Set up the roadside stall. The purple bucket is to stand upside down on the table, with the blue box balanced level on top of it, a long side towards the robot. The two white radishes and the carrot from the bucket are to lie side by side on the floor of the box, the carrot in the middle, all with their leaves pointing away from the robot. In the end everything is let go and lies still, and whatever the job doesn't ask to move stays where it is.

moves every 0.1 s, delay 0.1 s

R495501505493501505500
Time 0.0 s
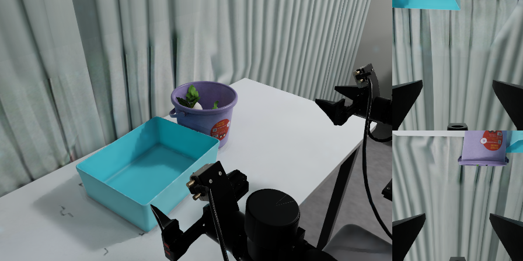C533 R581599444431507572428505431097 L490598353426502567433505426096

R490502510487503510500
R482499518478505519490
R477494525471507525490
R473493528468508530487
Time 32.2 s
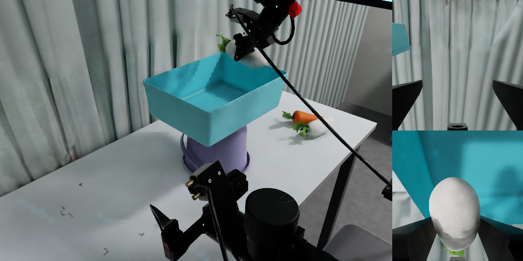C533 R526584467460583538432501427050 L489598353425503567434505425096

R451501456
R451502456499503499490
R462502465499503499490
R474502474499503498490
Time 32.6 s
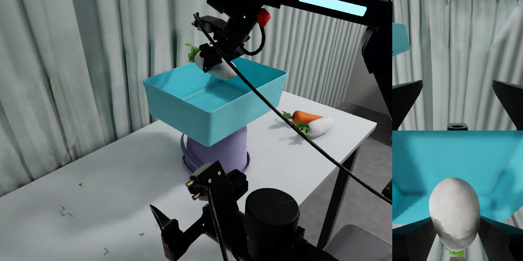C533 R505585450460584537432500427050 L489598353425503567434505425096

R491500489500503498490
R502500498501502498490
R504498501
R502496502
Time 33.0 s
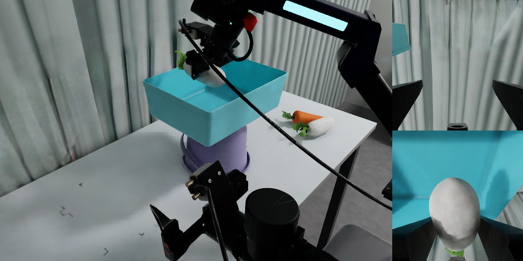C533 R500587445463585537431501428050 L489598353425503567434505425096

R502494502
R502494502
R501495501
R500497501
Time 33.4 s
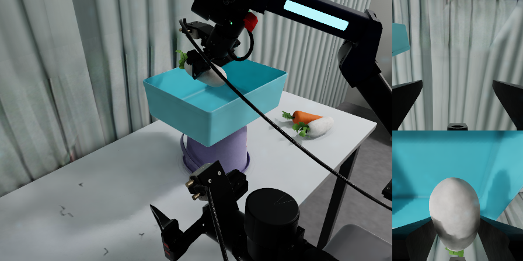C533 R501586445463585537431501428050 L489598353425503567434505425096

hold
hold
hold
R500509500498500500490
R500519500497500500490
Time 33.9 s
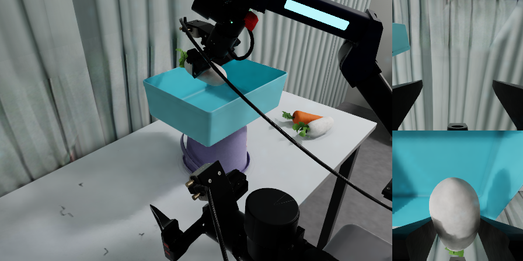C533 R501586445463585538430502428050 L489598353425503567434505425096

R498534500493500501490
R496543500491500503490
R496548500490500503490
R495547499490500504490
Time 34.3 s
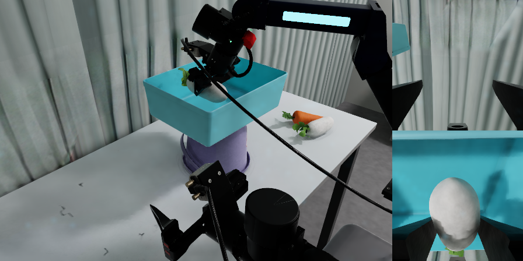C533 R502601445465588531430497429050 L489598353425503567434505425096

R494536498493500503490
R494526498496499503490
R495517499
R498515499
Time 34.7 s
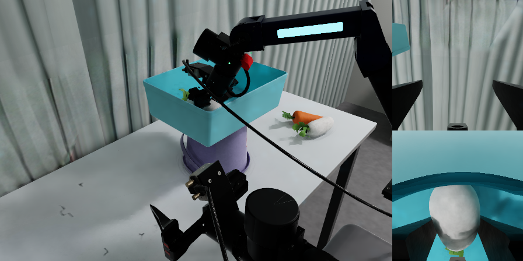C533 R501614445463590525430491430050 L489598353425503567434505425096

R497506499500500501514
R498501499499500501512
R499501498499500501509
hold
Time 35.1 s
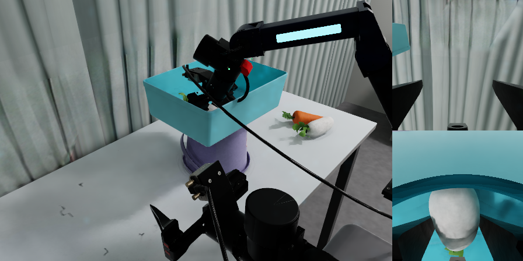C533 R501616445463589525430491430060 L489598353425503567434505425096

hold
hold
R499490499
R499480499
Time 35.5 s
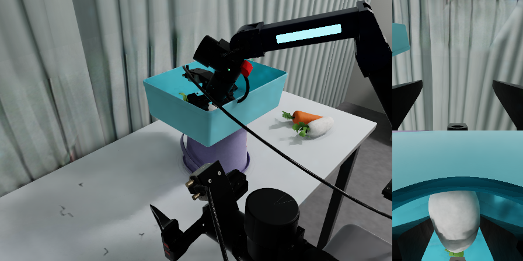C533 R501616445462589525430490430060 L489598353425503567434505425096

R503463501502500499500
R509453501504500498500
R520445508509500497500
R530443513512500496500
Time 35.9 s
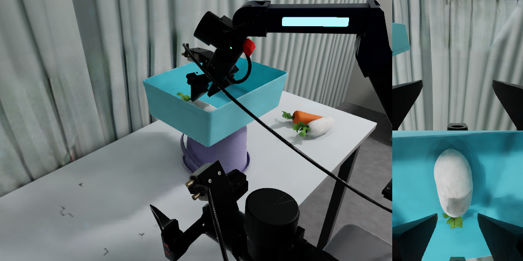C533 R501600446460587528430491430060 L489598353425503567434505425096

R544459528510498496500
R554478539507496496500
R558494548503495497507
R553499546501494499507
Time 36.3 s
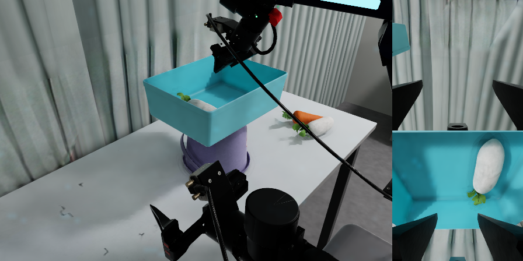C533 R515586455462585537430500428060 L489598353425503567434505425096

R550500544500492500508
R551500544500492500500
R552500543500492500505
R552500543500491500500
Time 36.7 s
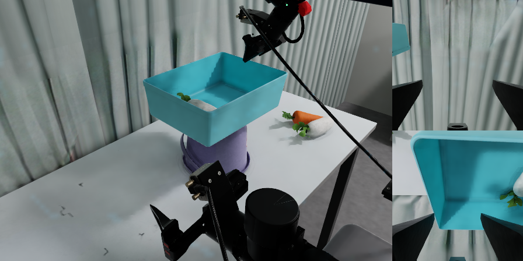C533 R539586476461585535434501425070 L489598353425503567434505425096

R551506542500489499505
R551512540500487499500
R549526536499483498500
R546535533498479498500
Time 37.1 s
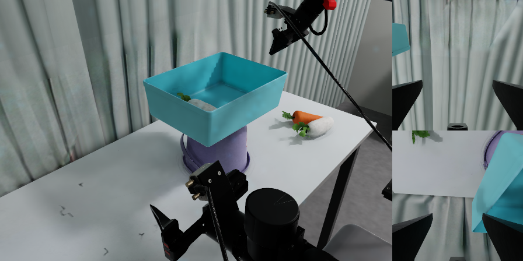C533 R560588494458585532442501419075 L489598353425503567434505425096

R540548527498475498500
R535554523498473498500
R531558519499471498500
R530560517499470499500
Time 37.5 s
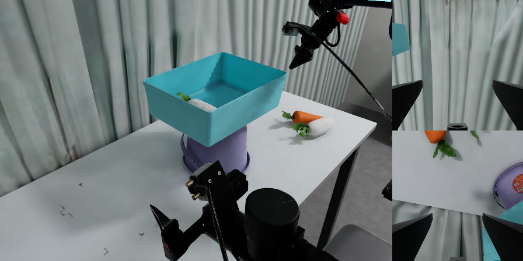C533 R575603505456587520461501408075 L489598353425503567434505425096

R530560516499470499500
R530559516498470499500
R523558511498475500500
R517558505498481500500
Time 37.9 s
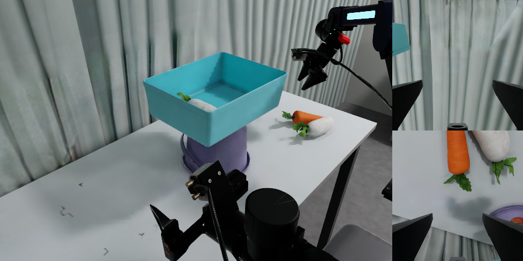C533 R589628515455590503497502400075 L489598353425503567434505425096

R506545499498489502500
R500533498499494502500
R497516498499498502500
R497508497
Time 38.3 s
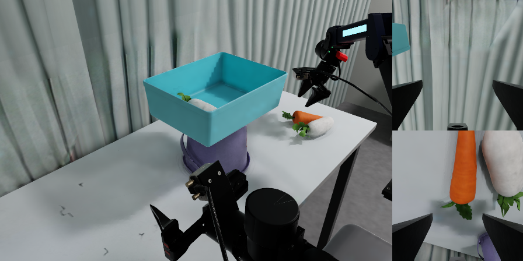C533 R593643516456590496510501401075 L489598353425503567434505425096

R497504495498499502500
R497503495498499502500
R497503495498499502500
R497502495497499502500
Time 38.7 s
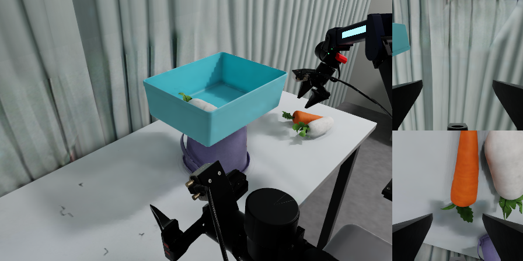C533 R593644516456590497510501401075 L489598353425503567434505425096

R497502496498500502500
R498501497
R499501498
hold
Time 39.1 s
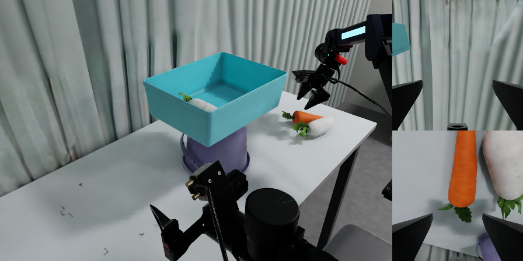C533 R593645516455589495511500401075 L489598353425503567434505425096

hold
hold
R500514501
R500529500
R500538500
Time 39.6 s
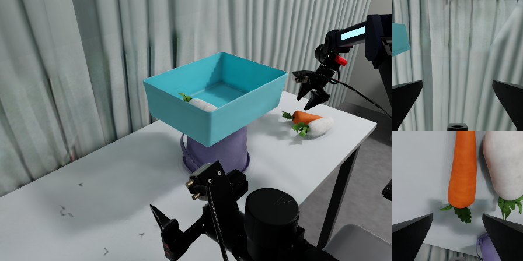C533 R592646515455589495511500401075 L489598353425503567434505425096

R500538500
R500529501
R500523500
R500516500
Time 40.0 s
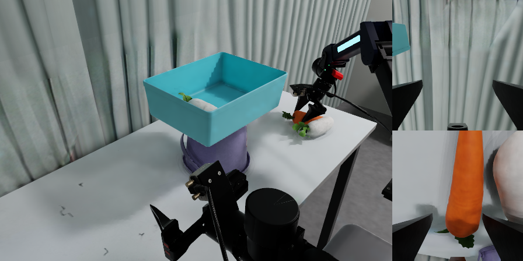C533 R592659515454589495511500401075 L489598353425503567434505425096

R501511499
R501507499499500500460
R501505499499500500460
R501504498499500500461
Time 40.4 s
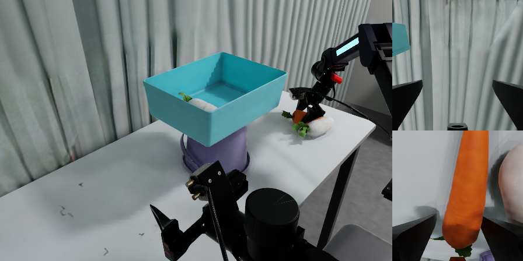C533 R592662516454589496511501401057 L489598353425503567434505425096

R501503499499500500473
R501503498499500499473
R501503498499500499474
R501492499
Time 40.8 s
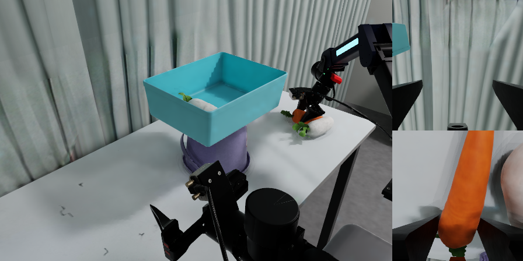C533 R592662516454589496511501401051 L489598353425503567434505425096

R501480499
R501458499
R499441501501501500490
R490431495502508501490
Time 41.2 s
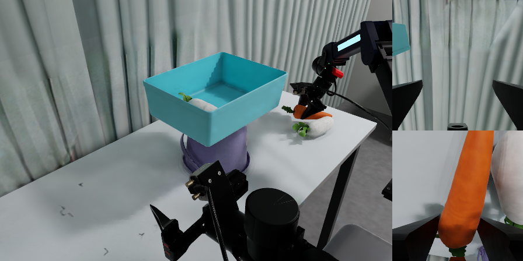C533 R592653515454589495511500401051 L489598353425503567434505425096

R481431486500514501490
R471432481500520503490
R467433480501523503490
R467433481501526504490
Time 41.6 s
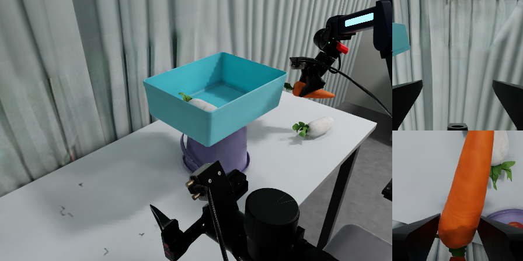C533 R586632511453588501498500400051 L489598353425503567434505425096

R467432484502527503490
R469434483501527503490
R470434482501527503490
R468437479501527503490
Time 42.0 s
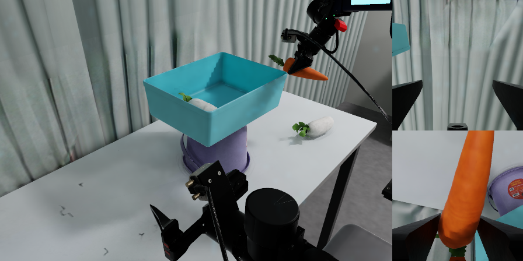C533 R572604501453586518465501407050 L489598353425503567434505425096

R465439477502527503490
R457454470502523503490
R451468465502520503490
R446484463502516502490
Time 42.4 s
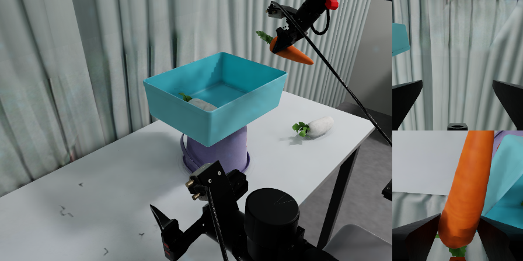C533 R555586490457585532441500419050 L489598353425503567434505425096

R444491464503513502490
R441494469503510502490
R438496473503508501490
R437499475502506500490
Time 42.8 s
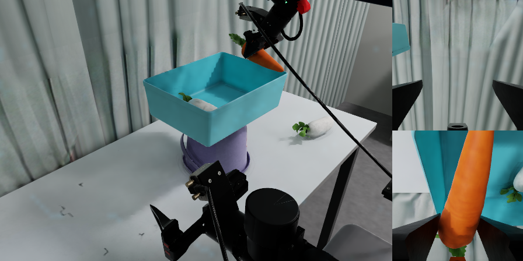C533 R532584474460584536433500426050 L489598353425503567434505425096

R437500475501505499490
R451500482501504499490
R465501487501504499490
R486498496502504499490
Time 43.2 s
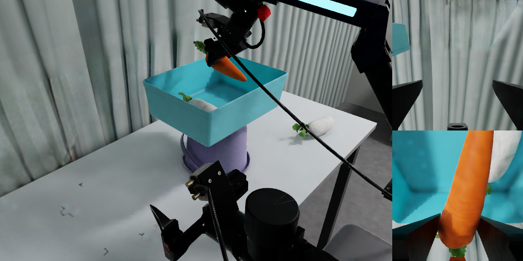C533 R509586464461585535432499427050 L489598353425503567434505425096

R499497502502503499490
R503494505503502500490
R501494506503502501490
R501495505503502501490
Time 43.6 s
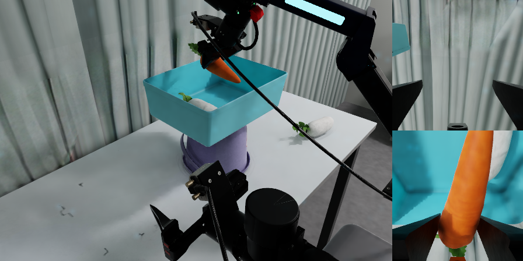C533 R507587462463586535431500428050 L489598353425503567434505425096

R501494505503502501490
R500494504502502501490
R500494503
hold
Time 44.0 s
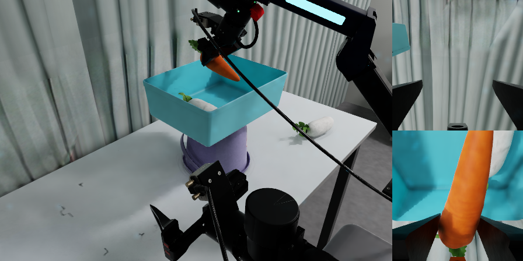C533 R506585464462584538430501429050 L489598353425503567434505425096

R501504500
hold
hold
hold
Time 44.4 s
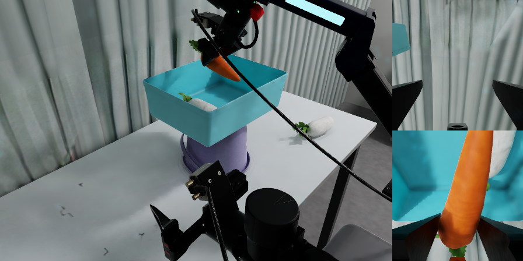C533 R507585464463585538429501429050 L489598353425503567434505425096

hold
hold
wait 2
R500510500500500499490
R500519500499500498490
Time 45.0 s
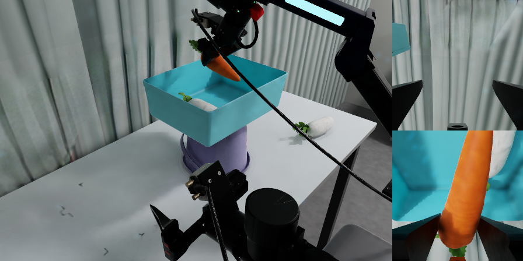C533 R507586464464585538429501429050 L489598353425503567434505425096

R498531500498499498490
R497537500497500499490
R497542500496500499490
R497543501496500499490
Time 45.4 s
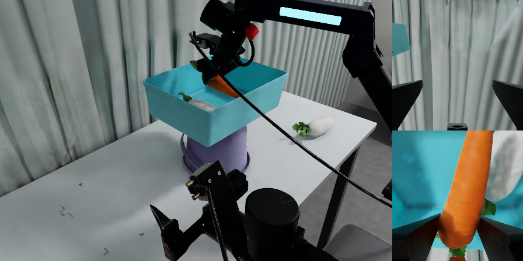C533 R508601463470589534429504429050 L489598353425503567434505425096

R496532501
R496524501
R496515500500499503490
R496509500500499503490
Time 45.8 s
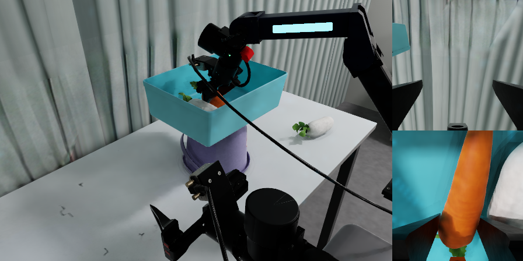C533 R508614463472591532429504429050 L489598353425503567434505425096

R497501500500499503514
R498501499499499502512
R499501499499499501510
R499499499
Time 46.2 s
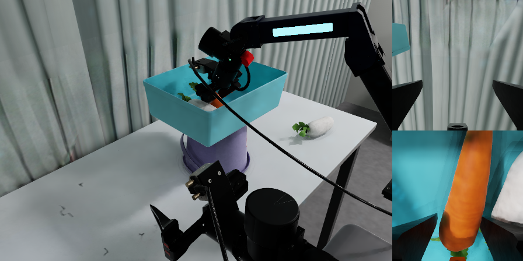C533 R507617464471590533429503429060 L489598353425503567434505425096

R499499499
R499498499
R499488499
R499479499
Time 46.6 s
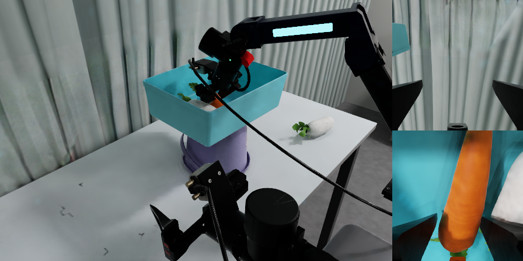C533 R507617464470590532429502429061 L489598353425503567434505425096

R505462498501500501500
R513453496501500501500
R527444494503500502500
R538442494505499504500
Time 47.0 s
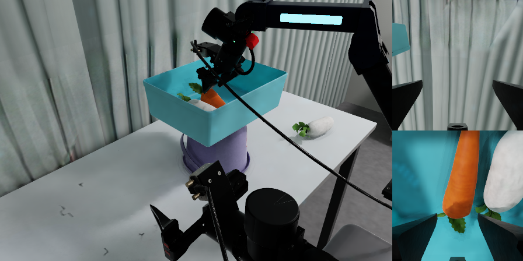C533 R509602462467588533430500429061 L489598353425503567434505425096

R550456509505496503505
R556471525504494502505
R557489539502491501509
R554496542501489500507
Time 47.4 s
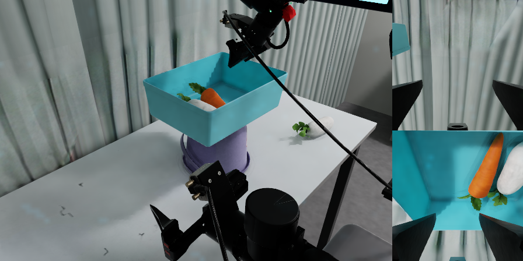C533 R528586468462585536432501427066 L489598353425503567434505425096

R551499542501487500509
R551499541501486500506
R552502538500483500508
R554507536500481499506
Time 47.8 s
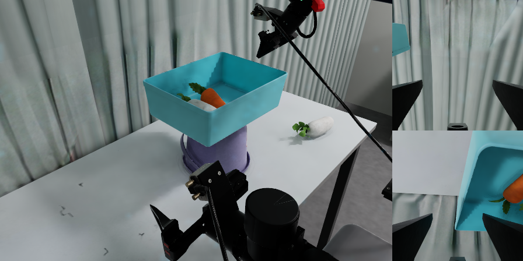C533 R550586486458585531441501419076 L489598353425503567434505425096

R553521528499475498506
R552531521499470498500
R544539509500466498500
R538543501500464499500
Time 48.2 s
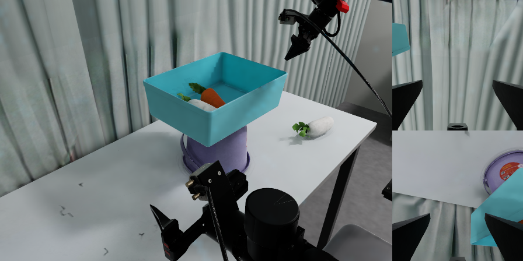C533 R571594498453586518465501406083 L489598353425503567434505425096

R533545496500463499500
R534547495500463499500
R535546495500463499500
R534545496499463500500
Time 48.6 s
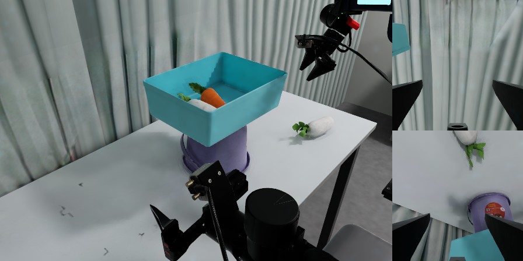C533 R586612500453588498507502400083 L489598353425503567434505425096

R534545495499464500500
R536546493499464499500
R531548493499470499500
R525550494498476499500
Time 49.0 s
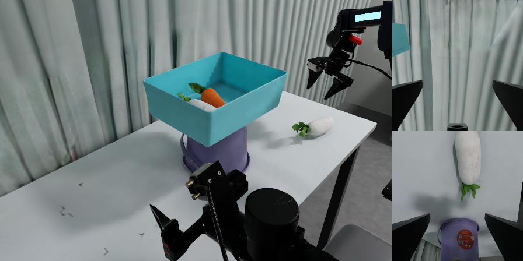C533 R600629501459589480548502412083 L489598353425503567434505425096

R512541494498486500500
R504531495499494500500
R499514496
R499506497
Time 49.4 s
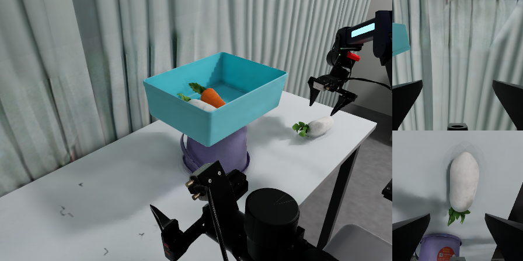C533 R605643500464590474561502421083 L489598353425503567434505425096

R499502495497499501500
R499501494497499501500
R499501493496500501500
R499501493496500501500
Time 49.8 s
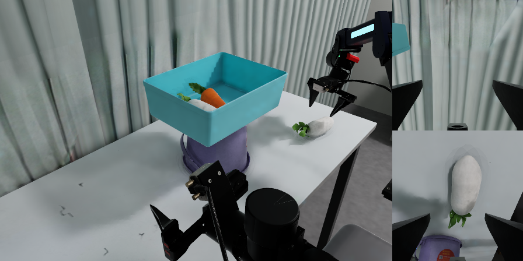C533 R605644501464590475561503421083 L489598353425503567434505425096

R499501495497500501500
R499500497
R499499499
hold
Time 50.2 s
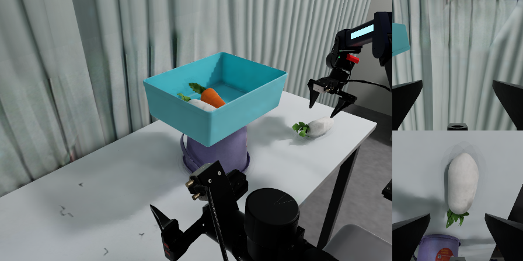C533 R605645499464589473561501421083 L489598353425503567434505425096

hold
hold
hold
R500515500
R500530500
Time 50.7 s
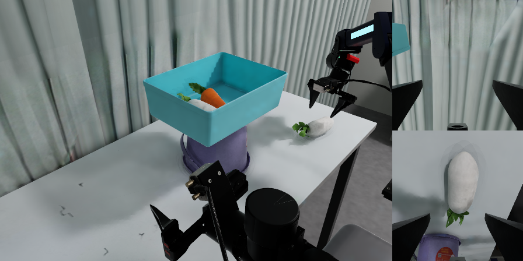C533 R604644499463589472561501421083 L489598353425503567434505425096

R500538501
R500535503
R500527503
R500521503
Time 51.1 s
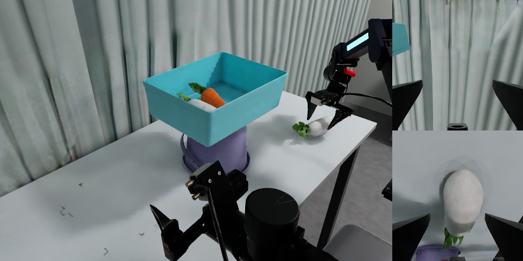C533 R604657499463588471561500421083 L489598353425503567434505425096

R500513502
R500509502
R500504502501500499460
R500503501501500499460
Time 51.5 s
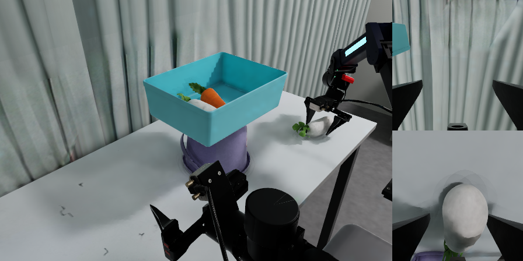C533 R604662499463588472561500421077 L489598353425503567434505425096

R500501501501500499460
R500501501501500499479
R500500501501500499487
R500500501501500499487
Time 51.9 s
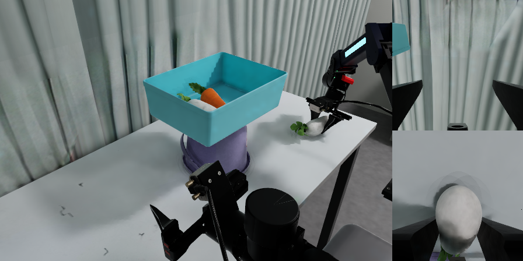C533 R604663499463589472561501421044 L489598353425503567434505425096

R500499501500500499487
R500488501
R500478501
R497459499500502500490
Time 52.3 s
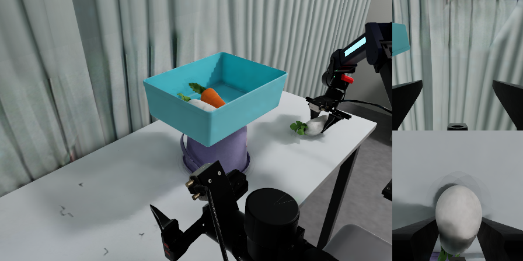C533 R604662499464589472561501421044 L489598353425503567434505425096

R494446498500505501490
R479439495499516502490
R466440492499526503490
R456442491498531504490
